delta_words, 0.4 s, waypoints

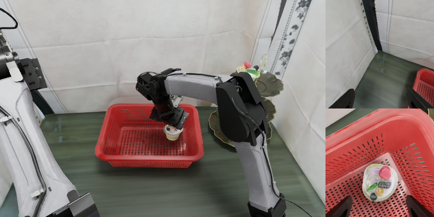R 34 579 596, 21 91 36, 88 -1 -48, 81. L -351 291 443, -41 54 74, 87 0 48, 75. Camera 679, 0 65 76, 100 0 0

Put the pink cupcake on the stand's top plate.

R right 5 down 53 away 12 tipaway 0 open 1 L right 0 tipaway 0 open 1
